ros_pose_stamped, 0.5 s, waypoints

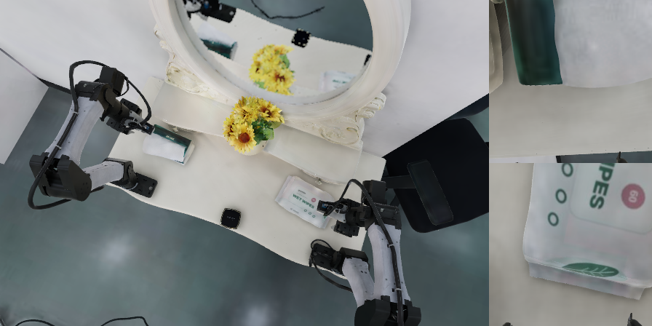R 132 -330 234, -4 27 -96, 100 6 -2, 64. L 180 421 278, 6 -10 -99, -99 11 -7, 50. Camera -33 -76 1238, 22 10 -97, 36 -93 -1
right_pose: {position: {x: 0.1320, y: -0.3301, z: 0.2341}, orientation: {x: -0.680, y: -0.720, z: -0.085, w: 0.108}}
right_gripper: {position: 0.0639}
left_pose: {position: {x: 0.1800, y: 0.4209, z: 0.2781}, orientation: {x: 0.664, y: -0.746, z: 0.055, w: 0.011}}
left_gripper: {position: 0.0503}

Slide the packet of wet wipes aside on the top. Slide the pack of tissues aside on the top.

right_pose: {position: {x: 0.1344, y: -0.3460, z: 0.2255}, orientation: {x: -0.726, y: -0.661, z: -0.135, w: 0.137}}
right_gripper: {position: 0.0648}
left_pose: {position: {x: 0.1817, y: 0.4271, z: 0.2718}, orientation: {x: 0.661, y: -0.748, z: 0.057, w: 0.027}}
left_gripper: {position: 0.0496}
